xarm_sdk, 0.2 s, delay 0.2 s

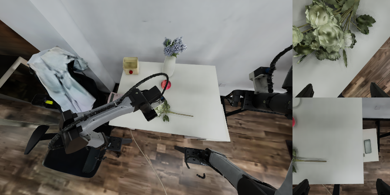R 267 -351 322, 46 -1 -89, 0 -100 0, 93. L 213 34 131, 2 -19 -98, -79 -60 10, 78. Camera 60 -5 741, 37 11 -92, 13 -99 -7
right.set_servo_cartesian([266.9, -351.0, 322.0, 179.7, -27.5, -0.1])
right.set_gripper_position(845)
left.set_servo_cartesian([213.3, 33.8, 130.5, 174.4, -9.4, -51.9])
left.set_gripper_position(711)

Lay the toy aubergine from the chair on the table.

right.set_servo_cartesian([266.7, -351.0, 321.9, 179.7, -27.5, 0.0])
right.set_gripper_position(850)
left.set_servo_cartesian([194.5, 158.5, 134.9, 172.6, -5.8, -19.8])
left.set_gripper_position(712)
